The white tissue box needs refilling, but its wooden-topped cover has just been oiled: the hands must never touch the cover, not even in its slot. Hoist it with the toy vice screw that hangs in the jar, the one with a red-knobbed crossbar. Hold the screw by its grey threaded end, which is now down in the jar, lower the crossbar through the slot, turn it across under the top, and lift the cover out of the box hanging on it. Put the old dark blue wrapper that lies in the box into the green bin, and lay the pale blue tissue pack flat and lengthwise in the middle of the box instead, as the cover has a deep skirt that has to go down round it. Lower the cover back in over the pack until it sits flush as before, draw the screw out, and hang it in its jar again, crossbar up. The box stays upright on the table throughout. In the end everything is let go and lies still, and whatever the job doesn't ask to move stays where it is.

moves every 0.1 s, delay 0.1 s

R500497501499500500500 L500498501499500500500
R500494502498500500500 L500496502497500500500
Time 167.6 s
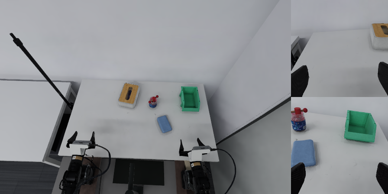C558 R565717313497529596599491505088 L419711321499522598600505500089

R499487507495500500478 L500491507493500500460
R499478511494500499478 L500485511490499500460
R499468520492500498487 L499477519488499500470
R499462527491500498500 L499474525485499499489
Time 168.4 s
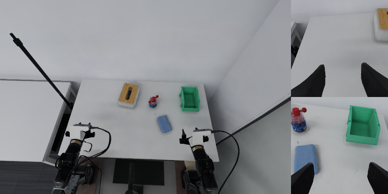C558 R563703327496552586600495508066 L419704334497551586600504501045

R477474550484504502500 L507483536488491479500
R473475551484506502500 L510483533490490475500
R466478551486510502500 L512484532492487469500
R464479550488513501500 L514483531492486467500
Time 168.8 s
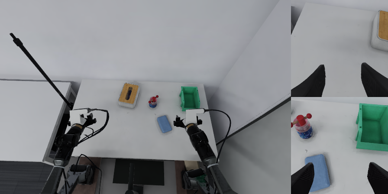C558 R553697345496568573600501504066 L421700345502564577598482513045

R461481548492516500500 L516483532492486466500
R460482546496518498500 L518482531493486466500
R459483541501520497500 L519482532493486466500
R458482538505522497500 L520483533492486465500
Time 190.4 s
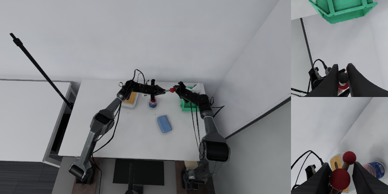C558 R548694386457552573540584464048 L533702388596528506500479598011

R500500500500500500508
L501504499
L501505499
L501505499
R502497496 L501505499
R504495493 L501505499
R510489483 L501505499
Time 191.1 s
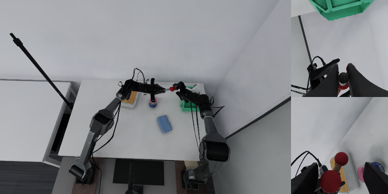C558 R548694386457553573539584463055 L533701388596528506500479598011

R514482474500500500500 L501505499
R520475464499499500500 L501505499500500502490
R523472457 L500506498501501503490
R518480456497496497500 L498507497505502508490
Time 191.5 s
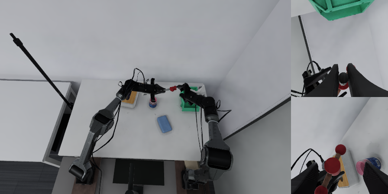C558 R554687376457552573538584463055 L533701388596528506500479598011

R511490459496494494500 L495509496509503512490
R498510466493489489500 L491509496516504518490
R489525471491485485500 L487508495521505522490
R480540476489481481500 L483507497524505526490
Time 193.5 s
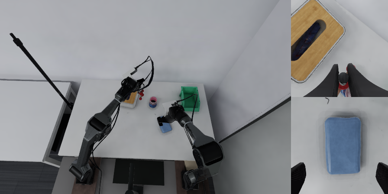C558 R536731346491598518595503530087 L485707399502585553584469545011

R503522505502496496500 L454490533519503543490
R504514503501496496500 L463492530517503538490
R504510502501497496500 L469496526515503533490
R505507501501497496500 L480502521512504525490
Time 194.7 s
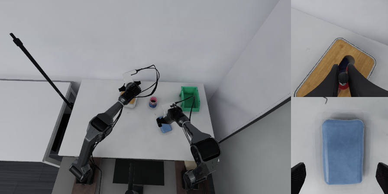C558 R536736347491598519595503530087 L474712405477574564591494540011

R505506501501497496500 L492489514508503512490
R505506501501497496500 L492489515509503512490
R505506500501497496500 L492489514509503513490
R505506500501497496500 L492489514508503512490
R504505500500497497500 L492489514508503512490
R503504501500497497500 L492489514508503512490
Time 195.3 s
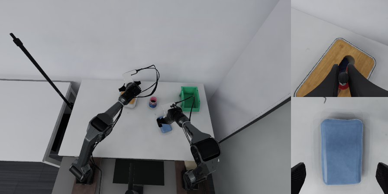C558 R536736347492598520595502531087 L474712405477574564591494540011

R503504501500497497500 L492489514508503512490
R503503501500498497500 L492489514508503512490
R503502501501498498500 L492489514508503512490
R503502501501498498500 L493489514508503512490
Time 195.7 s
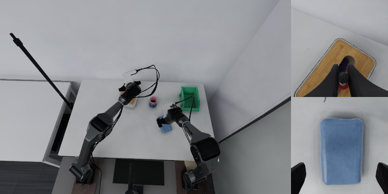C558 R537736347492598519595502531087 L473711406476573565592495540011

R503502501501498498500 L493490512507503511490
R503502501501498498500 L493491509506502509490
R503502501501498497500 L493491508505501508490
R502502500500498498500 L492492507505501508490
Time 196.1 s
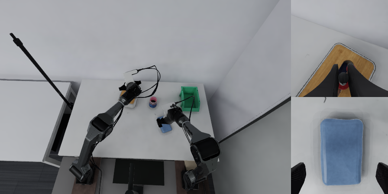C558 R537736347492598519595501531087 L474711407476570567593496538011

R502502500 L492492506505501507490
R501502500 L492492506504501507490
R501502500 L492492506504500507490
R501502499 L492490506505500507490
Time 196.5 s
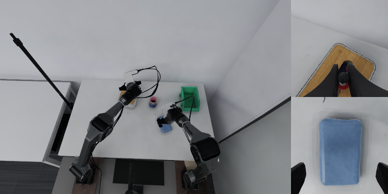C558 R537736347493598520595501532087 L474711407476570567593496537011

L492490506504500507490
L492491506504500507490
L492491506504500507490
L491493505504500507490
L491493505504500507490
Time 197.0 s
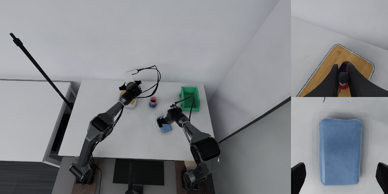C558 R537737347493598519595501532087 L474711408476570567593496537011

L490494505503500508490
L488496505503499508490
L485499504502499508490
L482503504501498509490
L483506505500498509490
L485507506501498509490
L486509507500498509490
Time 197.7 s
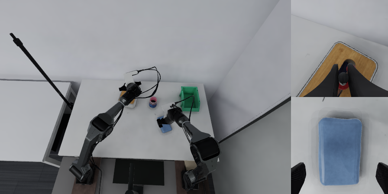C558 R537737347493598519595500533087 L473713407475571566593498537011

L488510507500499508490
L490509507500499507490
L491507506500499506490
L492507505500499506490
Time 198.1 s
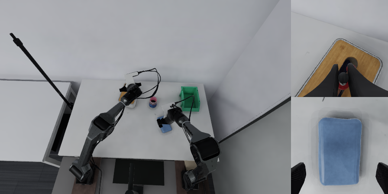C558 R537737347493598519594500533087 L473717408474572564593501537011

L492508504500499505490
L492508504500499505490
L492508504500499506490
L492508504501499506490
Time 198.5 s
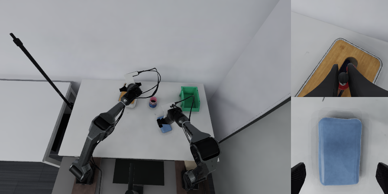C558 R537737347493598519594500533087 L473717408474572564593500537011

L491508504501499506490
L491508504501499506490
L491508504501499506490
L491508504501499506490
L490508504501499506490
L491508504500500506490
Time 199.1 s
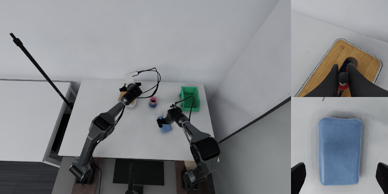C558 R537737347493598519594500533087 L473717408474572564593500538011

L492508504500500506490
L493508503500500505490
L492505503500500505490
L491503503501500505490
L490498503501500505490
L488494502502499504490
L487491502502499504490
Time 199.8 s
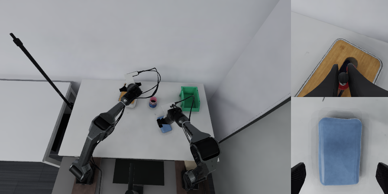C558 R537737347493598519594500533087 L473717408474572564593500538011

L486488502502499504490
L487489502502499504490
L487490502502499504490
L488494503501499505490
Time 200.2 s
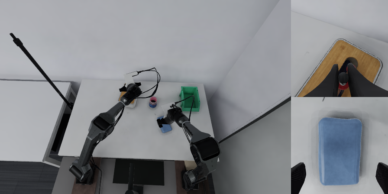C558 R537737347493598519594500533087 L473717408474572564593499538011

L489498504501499505490
L489502505500499506490
L490506505500499506490
L490508505500499506490
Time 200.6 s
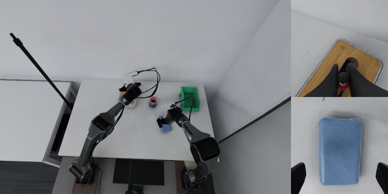C558 R537737347493598519594500533087 L473717408474572564593500538011

L490510505499499506490
L490510505499499506490
L490510505499499506490
L490510504499499506490
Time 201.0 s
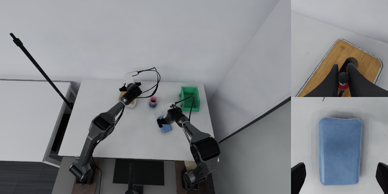C558 R537737347493598519594500533087 L473717409474572564593500538011

L490510504499499506490
L490510503499499506490
L490510503499499506490
L490510503499499506490
L490510503499499506490
L490509503499499506490
L489507503499499505490
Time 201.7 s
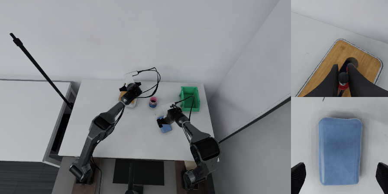C558 R537737347493598519594500533087 L473717409474572565593500538011

L489504502500499504490
L488499500500498504490
L486494500500498503490
L485492499500498503490
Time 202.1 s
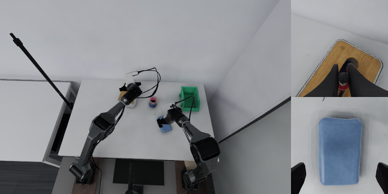C558 R537737347493598519594500533087 L473717409473571565593500538011

L485491499500498503490
L485491499500498503490
L486491499500498503490
L490490499501498502490
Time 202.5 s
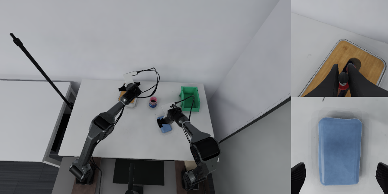C558 R537737347493598519594500533087 L470718409471572564592502539011

L494487499
L494487499
L494487499
L494487499
L494487499
L494487499
L494487499
L494488499
L495489499
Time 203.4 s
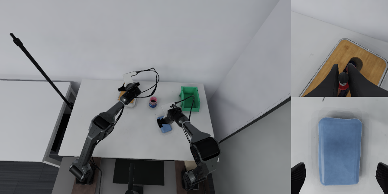C558 R537737347493598519594500533087 L470718409471572563592503539011

L496489500
L497489501
L498490501
L498490501
L498490501
L498490501
L497490501
L497490501
L498490501
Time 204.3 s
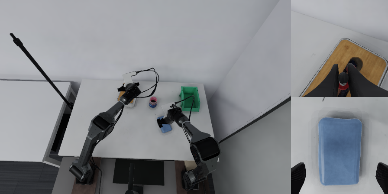C558 R537737347493598519594500533087 L469718409470572563592503540011

L499491501
L499492501
L499492501
L499492501
L500493501
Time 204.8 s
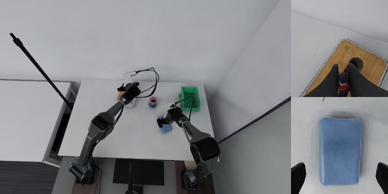C558 R537737347493598519594500533087 L469717409470571563592504540011

L500494501
L501494501
L502494501
L502494501
L504493501
L506493501502502500490
L508492500502502499490
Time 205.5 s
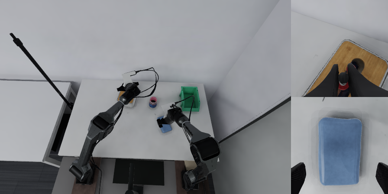C558 R537737347493598519594500533087 L468717409469571563591504541011

L510492500502503499490
L508492501502503499490
L508492501502503499490
L508492501502502499490
L508492501503502499490
L508492501503502499490
L508493501502502499490
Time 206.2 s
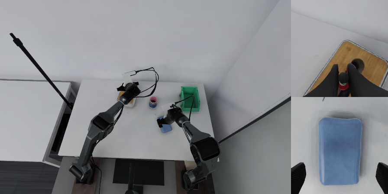C558 R537737347493598519594500533087 L468716409469571563591504540011

L507493501502502499490
L507493501502502499490
L507494501502502499490
L507494501502502499490
L507493501502502499490
L507493501502502499490
L507493501502502499490
L507493501502502499490
L507494501502502499490
L507494500
L505495501
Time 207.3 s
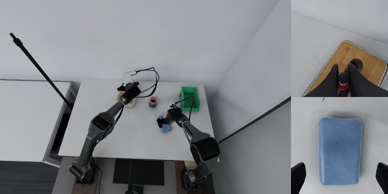C558 R537737347493598519594500533087 L469716409469571564592504540011

L504495501
L503495501
L503496501
L503496501
L503496501
L503496501
L503496501
L502497501
L502498501
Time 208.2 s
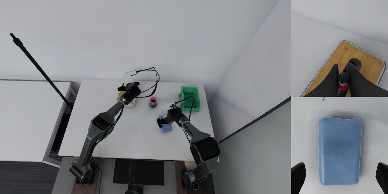C558 R537737347493598519594500533087 L470715408470571564592503539011

L502498501
L502498501
L502499501
L502501502
L502503502
L503508503499501501490
L503513503
L503518503498500502490
L503523503497500502490
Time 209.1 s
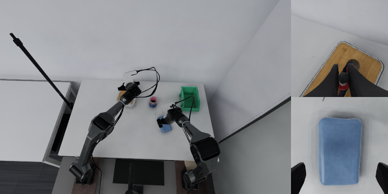C558 R537737347493598519594500533087 L470715409470570565592503539011

L503521502497500502490
L502517502
L502511501
L503508500
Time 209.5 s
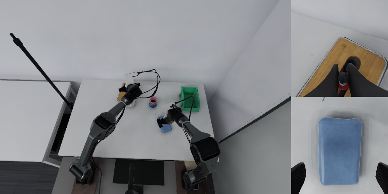C558 R537737347493598519594500533087 L471720409469571563592506539011

L506506500499501500490
L509506499
L510507498499502500490
L512507497
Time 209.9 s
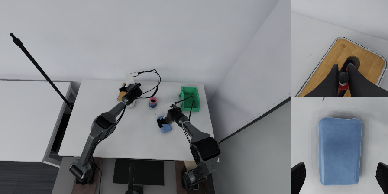C558 R537737347493598519594500533087 L472720409469571563592506538011

L511507498
L509507498
L504508499
L500508500
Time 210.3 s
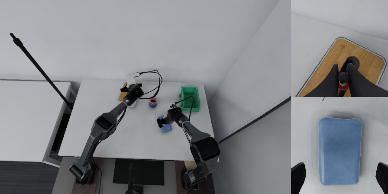C558 R537737347493598519594500533087 L474720409470571564593505537011

L498508500
L496508500
L496508500
L498506500
L498503500
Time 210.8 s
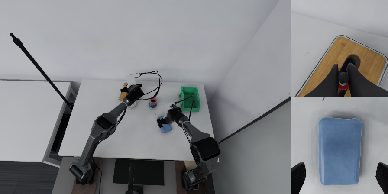C558 R537737347493598519594500533087 L474721409470571564593506536011

L498502501
L498502501
L498502500
L498502500
L498503500
L498503500
L498502500
L498502501
L498502501
L498502500
L498502500
L498502501
L498502501
L498502500
L498502501
L498502501
L498502500
L498502501
L498502501
L498502501
L498502500
L498501500
R498503501 L498504500501498498490
R497506501 L497505500501496497490
R495513502500501501500 L496508500503495496490
R494517504501502502500 L495509500504494495490
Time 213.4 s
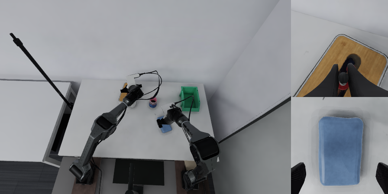C558 R537738347493598518594500533087 L474722409471571564592505538011

R494521506501502503500 L496509500503495496490
R494522507502502503500 L497505500502497497490
R495521507502502502500 L498502500501502499490
R495519507 L499502500501507499490
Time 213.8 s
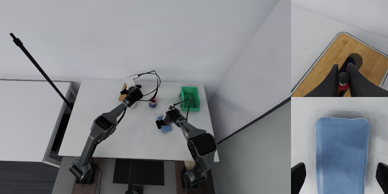C558 R536745348493598518594500533087 L473725408471571564591500541011

R495512506 L501503500501515499490
R495507505 L503504501500522499490
R497503503501501502460 L505503502501527499490
R497500503501501502460 L507502502501529499490
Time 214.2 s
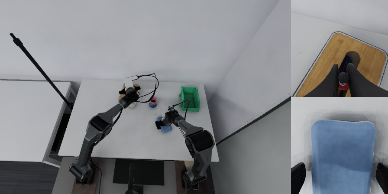C558 R536750349493598518595500533074 L473725408486570569598499521011

R497499502501501502460 L508501502502529498490
R498499502501501502460 L509499503502529497490
R498499502501501502460 L508498504503527496490
R498499502501501501460 L507496504504525495490
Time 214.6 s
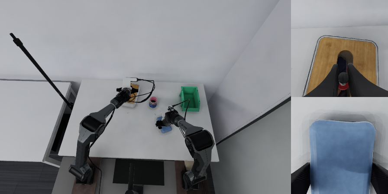C558 R535750349493598518594501533070 L474726409505570571600500493011

R498498503 L506494505504520495490
R498497503 L506492506505517494490
R498490503502502502490 L507491506504515493490
R498483504502502502490 L507491506504515493490
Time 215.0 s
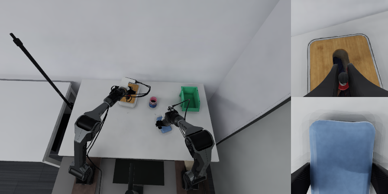C558 R535750349493598518594501533070 L474726408525571566594500465011

R498471504502502502490 L507492505504516493490
R498459505503502502490 L506493505502518493490
R498452506503502502490 L506494504502521493490
R500450505503502502490 L506495503501523494490
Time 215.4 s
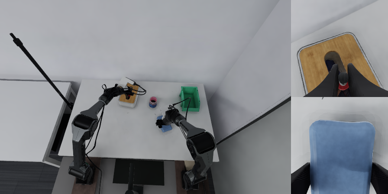C558 R535743348493598518594501533070 L475725407539570559583500445011

R501459504 L507498502500524495490
R502467503 L508499500499524495490
R502479504 L509499499499519494490
R501485504 L509497499499513492490
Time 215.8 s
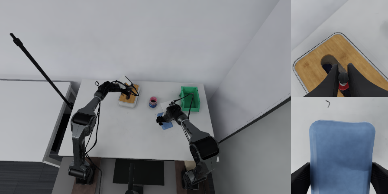C558 R535733348492598518594501533070 L475725406554571544560504420011

R501489505502502501490 L509497501498505491490
R501490505503502501490 L508497503497500490490
R501490506503502501490 L508497503497498489490
R500490506503502501490 L508497503497497489490
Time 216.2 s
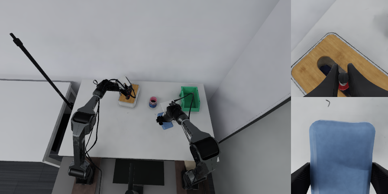C558 R535733348493598517594501533070 L475725406557572540554505416011

R500490506503501501490 L508496503497497490490
R500490506503501501490 L508496504497496489490
R500491505503501501490 L508496504497496489490
R500491505503501501490 L508496504497496489490
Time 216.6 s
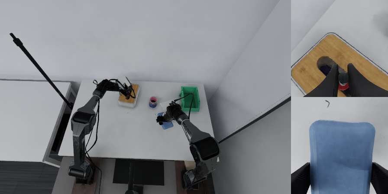C558 R535732348493598518595501533070 L475725405557572540553505416011

R500491505503501501490 L508496504497496489490
R500491505503501501490 L508496504497496489490
R500491505503501501490 L508496504497496489490
R500492505502501501490 L508497504497496489490
R500494504 L508495503497497490490
R501497502 L509494502498497491490
R501498501 L509492501499498492490
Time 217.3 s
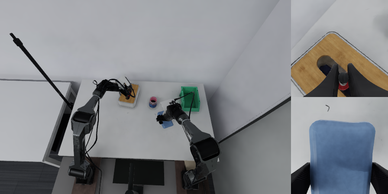C558 R535731349492598519595501532070 L475726406558571540555502416011

L509493501498498492490
L509493501498498492490
L509493501499498492490
L509493501498498493490
L509493501498498493490
L509493501498498492490
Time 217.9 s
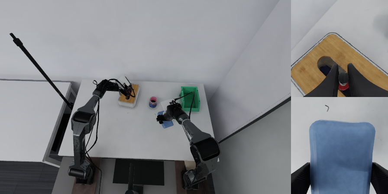C558 R535730350492598519595501532070 L475726406558571540555502417011

L509494500498498493490
L508494499498498493490
L508494499498498493490
L508494500498498493490
L509494499498499493490
L509494499498498493490
L509493498498498493490
L509492497498499493490
L509491496498499493490
L509489495498499493490
R498500500 L509487495499498493490
R496500501500501500490 L509483495499498493490
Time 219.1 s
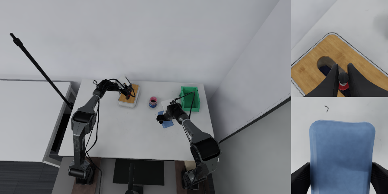C558 R535730350492598520595501532070 L475726406558571540555501417011

R482500502500503501490 L509478497500498493490
R468501504499505500490 L508474499500498493490
R451504503498507500490 L508469499500499493490
R442507502497509499490 L508463499500499493490
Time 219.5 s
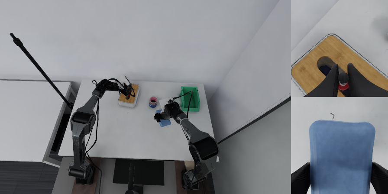C558 R527729352492598521596502526070 L475723405558571540556501417011

R438508499497511498490 L509455500501499493490
R437508496498512498490 L508449501501499492490
R438508491499512498490 L508445500502498492490
R440508487500511498490 L507444499502498492490
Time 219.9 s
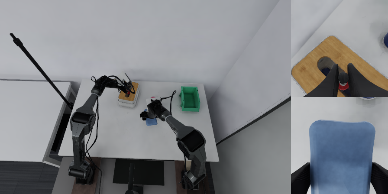C558 R506731352495598519599503513070 L475714406558571539555501417011

R450513486501509498490 L499448500502497492490
R461518488501508498490 L492453501501496492490
R478526492501505498490 L478461503501493492490
R490532496501502498490 L468467505502491492490
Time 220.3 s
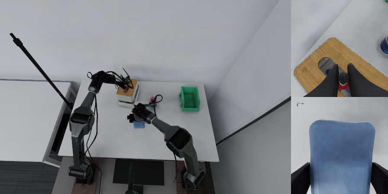C558 R492735349497598519600502504070 L471705407557571540557501418011

R497531500 L458473507503489492490
R500529500502498498490 L453478508503487492490
R500524499502498498490 L450483506503487492490
R500519499502498499490 L449484506503487492490
